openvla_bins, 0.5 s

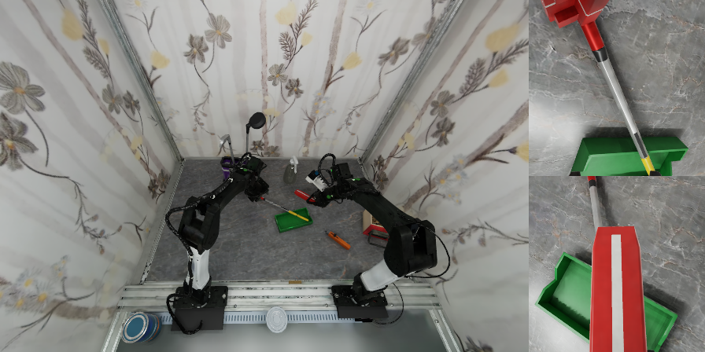R 206 105 865, -58 30 76, 65 -38 65, 27. L -5 94 919, 39 41 83, 72 -69 1, 35. Camera 897, 1 -63 -78

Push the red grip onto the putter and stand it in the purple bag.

145 146 105 115 118 95 0 148 136 120 114 107 103 93
